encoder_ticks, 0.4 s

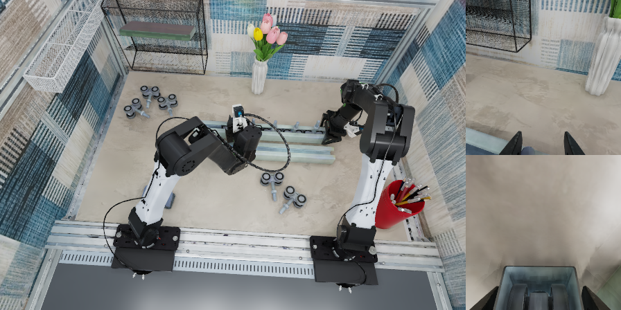R joints -5 129 100 -61 -15 85, 427 -294 22, -1 26 -97, -100 0 1, 68. L joints -48 125 58 54 -61 -14, 427 53 103, 96 24 -13, 25 -97 5, 35. Camera -191 41 877, 51 1 -86, 6 -100 2
1995,3516,3181,1351,1875,3019,68,1504,3466,2706,2664,1349,1884,35

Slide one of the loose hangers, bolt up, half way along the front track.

1997,3489,3249,1256,1881,3021,73,1439,3291,2617,2440,1414,2079,36
